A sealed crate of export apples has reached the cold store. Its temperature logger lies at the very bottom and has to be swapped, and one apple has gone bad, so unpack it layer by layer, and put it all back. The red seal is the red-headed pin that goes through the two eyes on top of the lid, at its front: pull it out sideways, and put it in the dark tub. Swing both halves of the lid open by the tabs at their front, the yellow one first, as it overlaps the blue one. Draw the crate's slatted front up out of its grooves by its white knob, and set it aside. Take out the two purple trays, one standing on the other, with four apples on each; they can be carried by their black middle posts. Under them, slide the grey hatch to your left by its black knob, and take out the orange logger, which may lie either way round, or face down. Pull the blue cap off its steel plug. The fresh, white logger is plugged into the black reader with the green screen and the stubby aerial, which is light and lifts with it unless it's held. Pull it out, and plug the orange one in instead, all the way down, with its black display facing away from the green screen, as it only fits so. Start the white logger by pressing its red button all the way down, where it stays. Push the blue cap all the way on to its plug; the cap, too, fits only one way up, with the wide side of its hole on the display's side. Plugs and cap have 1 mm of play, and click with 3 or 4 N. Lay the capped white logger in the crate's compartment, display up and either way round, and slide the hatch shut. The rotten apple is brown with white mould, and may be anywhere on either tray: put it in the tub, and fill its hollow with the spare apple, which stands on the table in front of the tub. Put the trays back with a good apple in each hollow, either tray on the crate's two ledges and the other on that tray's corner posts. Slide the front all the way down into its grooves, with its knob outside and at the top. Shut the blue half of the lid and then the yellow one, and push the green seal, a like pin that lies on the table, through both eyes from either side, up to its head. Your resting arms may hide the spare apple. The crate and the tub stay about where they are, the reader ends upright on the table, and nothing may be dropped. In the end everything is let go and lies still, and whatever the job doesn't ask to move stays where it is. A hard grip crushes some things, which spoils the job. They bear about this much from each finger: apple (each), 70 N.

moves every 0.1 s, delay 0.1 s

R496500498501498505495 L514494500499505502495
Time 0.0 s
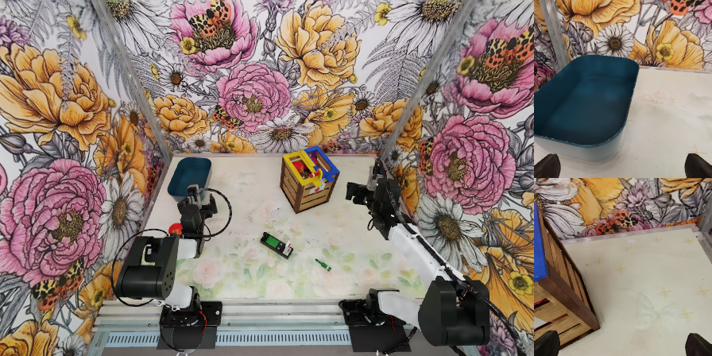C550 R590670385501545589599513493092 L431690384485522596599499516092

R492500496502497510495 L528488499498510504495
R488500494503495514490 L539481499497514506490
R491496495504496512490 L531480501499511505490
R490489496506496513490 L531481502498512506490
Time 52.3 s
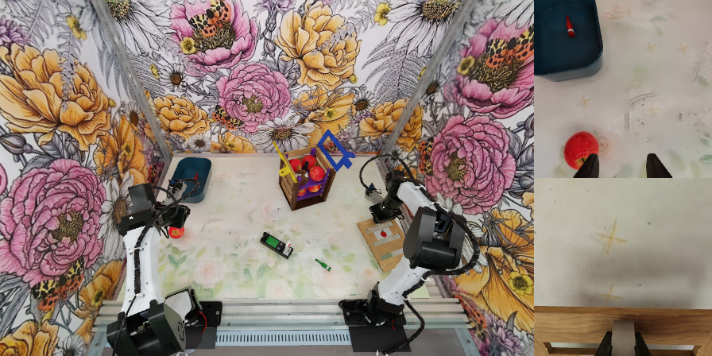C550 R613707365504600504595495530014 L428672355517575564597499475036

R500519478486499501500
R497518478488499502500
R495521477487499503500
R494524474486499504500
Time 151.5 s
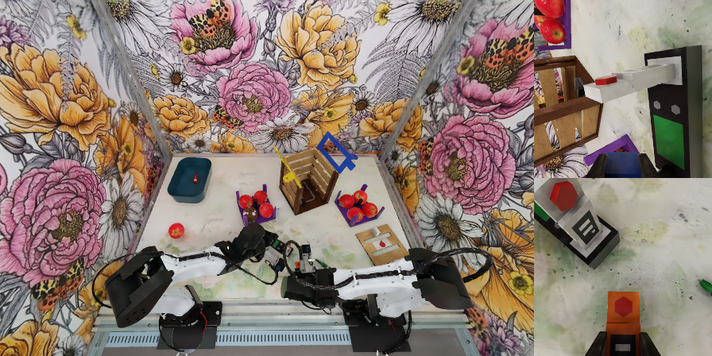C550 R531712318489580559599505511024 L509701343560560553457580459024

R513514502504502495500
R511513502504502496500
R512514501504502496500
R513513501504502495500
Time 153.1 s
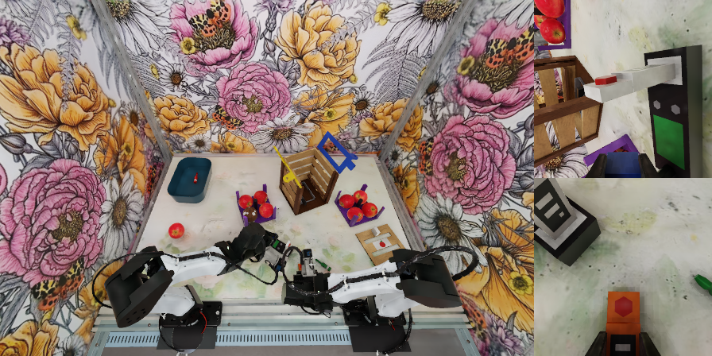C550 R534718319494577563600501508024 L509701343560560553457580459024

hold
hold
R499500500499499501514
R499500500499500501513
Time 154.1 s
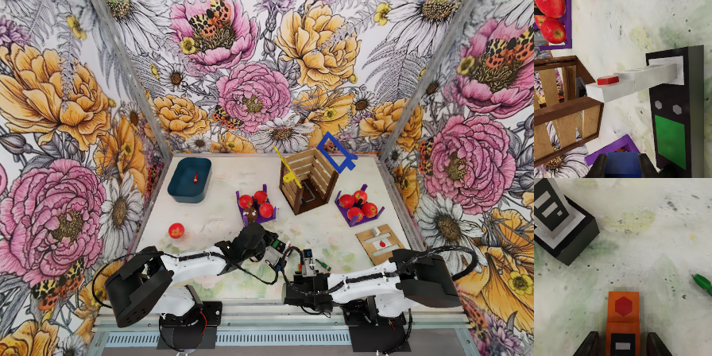C550 R534718318494578563600501508036 L509701344560560553457580459024

R502459506493502509495
R503464512489504514495
R508473512489507510494
R508476509491508506500
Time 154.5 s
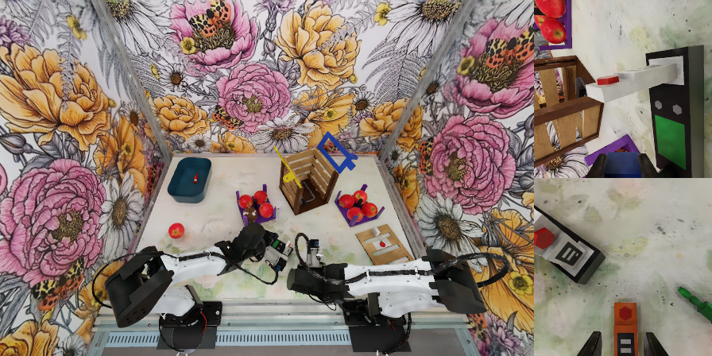C550 R536706322488579560599513502031 L509701344560560553457580459024

R504471506494512500500
R503464508497516497500
R502466510496519496500
R504473511494520494500
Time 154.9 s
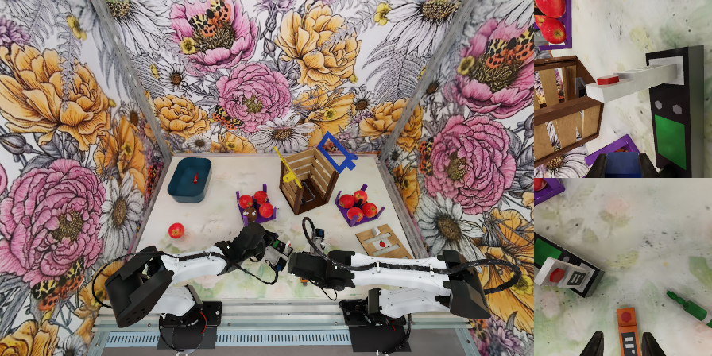C550 R535695326494583556598516488029 L509701344560560553457580459024

R501483512489519495500
R495489512484516498500
R488495510479514502500
R484498507475511504500
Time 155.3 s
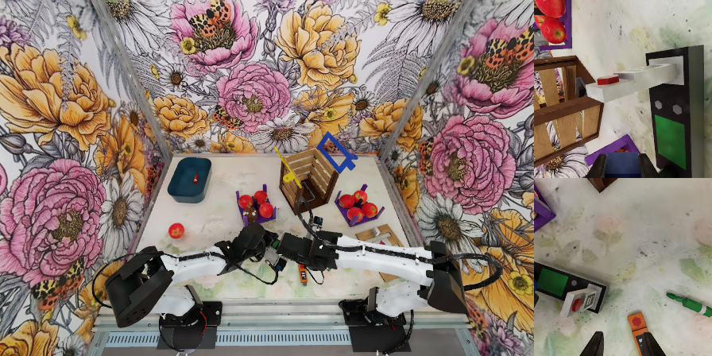C550 R533690331504587549595512471029 L509701344560560553457580459024

R479500505474510506500
R477500504473509506500
R477500503473508506500
R479500501475507506500
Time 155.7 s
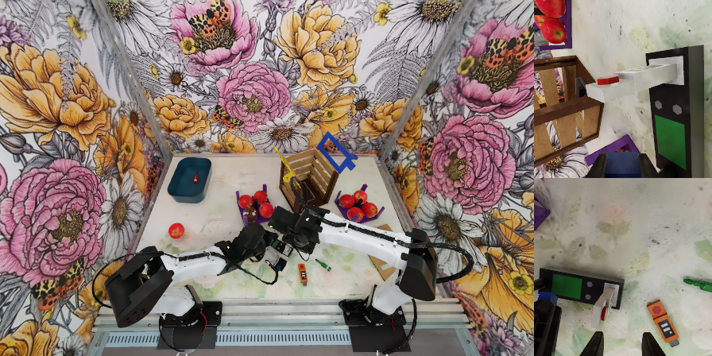C550 R526689337503597525589508455029 L509701344560560553457580459024

R485500498479505505500
R490504494483503503500
R493507493487502502500
R494509494490501501500
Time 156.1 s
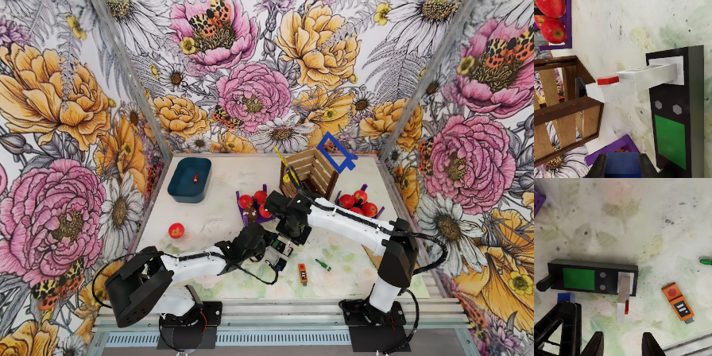C550 R522690338500600509586505449029 L509701344560560553457580459024

R494509497492501501500
R494508500493502502500
R494508501494502502500
R493507502495502502500
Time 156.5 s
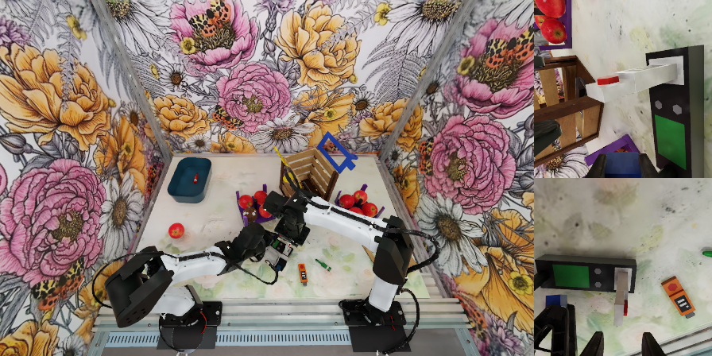C550 R521693338500600504586502448029 L509701344560560553457580459024

R493505501496501502500
R493503502497501502500
R494501502498501502500
R494500502
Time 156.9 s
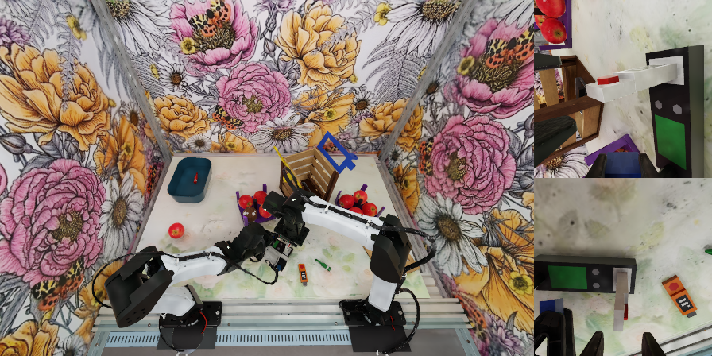C550 R521694337500600501585500448029 L509701344560560554457580459024

R494500502
R494500502
R496500502
R498500501
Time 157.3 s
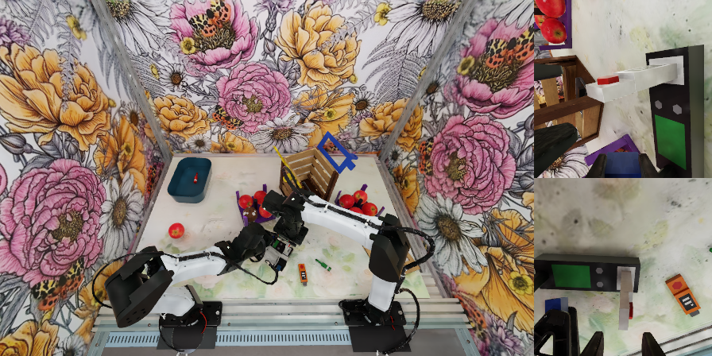C550 R520694338499600501585501447029 L509701344560560554457580459024

hold
hold
hold
hold
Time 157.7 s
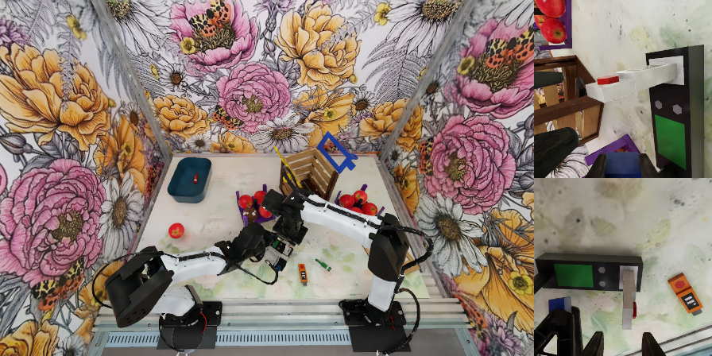C550 R519694338499600500585501447029 L509701344560560554457580459024

hold
R502506499 L499510501
R503512499500502500500 L498519503
R503517499 L498528502
R504519499 L497533498
R502518500 L495529493498501501500
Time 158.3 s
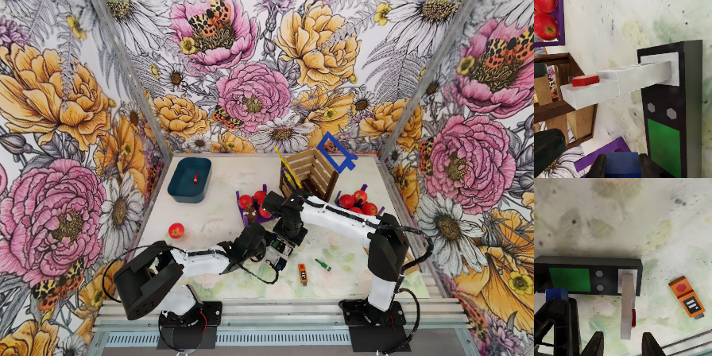C550 R520697338499600500584501447029 L509707345559561554457579457024

R501518500 L493522491497502502500
R501514500 L491518489496502504500
R501510499 L487525486494502506500
R501506499 L487524486494502507500
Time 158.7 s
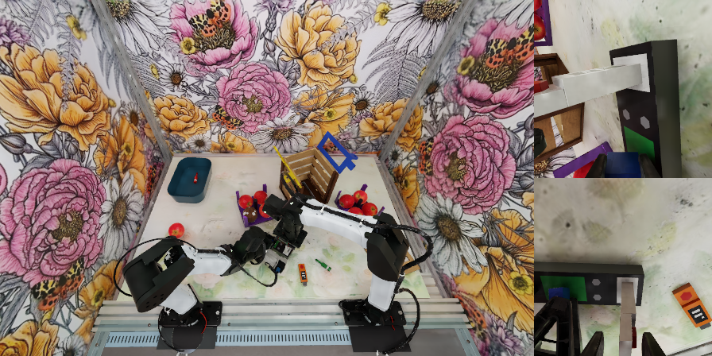C550 R520701338498600500584502446029 L508711345558561553456579457024

R503506498499501499495 L484529483492502508500
R503506497499501499495 L482533481491502510500
R504506497499501499490 L480536480490502511500
R503505498499500499490 L480537480490501511500
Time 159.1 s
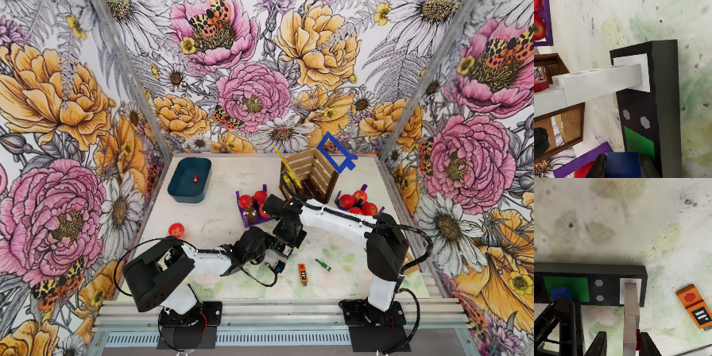C550 R520702338498600500584502446021 L508711345558561553456579457024

R502502499499500500490 L479539478489502512500
R500500500500500500492 L477541477488502513500
R500500500500500500494 L475544476487502514500
R500500500500500500495 L474546474487502515500
